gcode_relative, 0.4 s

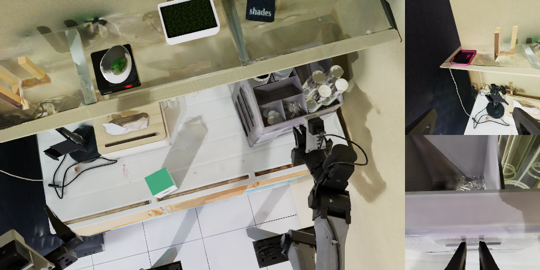R 313 -295 162, 87 2 -49, 2 -100 -1, 16. L 210 310 498, 91 36 -22, 33 -93 -15, 92. Camera 161 15 1096, 21 -5 -98, -24 -97 0

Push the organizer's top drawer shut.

T1 G91 G1 X-21.0 Y5.4 Z-12.3 A1.3 B1.4 C1.4 S16.1
